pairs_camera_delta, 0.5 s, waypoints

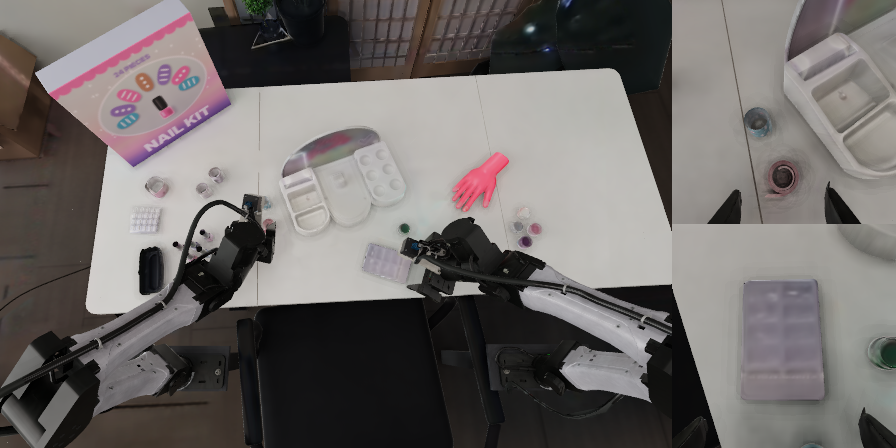R 182 96 854, -53 8 85, 32 -90 29, 91. L -166 2 856, 17 -51 85, 98 21 -7, 48. Camera 898, -1 -31 -95

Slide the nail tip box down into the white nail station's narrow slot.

R: position x=-25 y=+5 z=+41 rotation rx=+0.0 ry=-0.2 rz=-0.1 grip=-1 | L: position x=+0 y=+0 z=+0
